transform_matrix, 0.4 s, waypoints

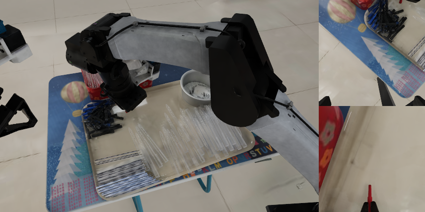R 312 75 17, 18 -17 -97, -76 -65 -3, 4. L 184 272 176, 34 -23 -91, -58 -82 -1, 94. Camera -72 42 491, 63 -7 -78, -7 -100 4
right matrix: 0.629 -0.755 0.183 0.312 -0.737 -0.655 -0.168 0.075 0.247 -0.030 -0.969 0.017; gripper: 0.004
left matrix: 0.743 -0.578 0.339 0.184 -0.528 -0.816 -0.234 0.272 0.412 -0.005 -0.911 0.176; gripper: 0.094

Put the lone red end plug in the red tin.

right matrix: 0.715 -0.668 0.206 0.306 -0.644 -0.744 -0.175 0.071 0.270 -0.008 -0.963 0.064; gripper: 0.000
left matrix: 0.742 -0.578 0.339 0.184 -0.528 -0.816 -0.234 0.272 0.412 -0.005 -0.911 0.176
